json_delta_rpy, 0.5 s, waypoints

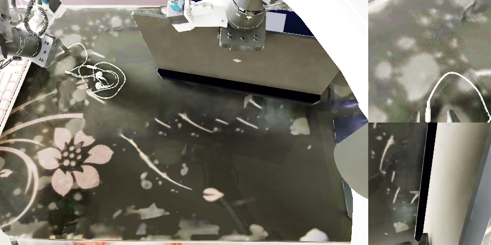R 392 -82 208, 25 6 -97, 97 -9 24, 10. L 522 307 30, 51 -32 -80, -52 -85 1, 27. Camera -13 -15 691, 45 3 -89, 1 -100 -3

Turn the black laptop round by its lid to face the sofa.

{"right": {"position": {"x": -19.8, "y": 20.3, "z": 2.2}, "rotation": {"roll": 5.8, "pitch": 1.0, "yaw": 6.8}, "grip": 0.00}, "left": {"position": {"x": 0.0, "y": 0.0, "z": -0.1}}}
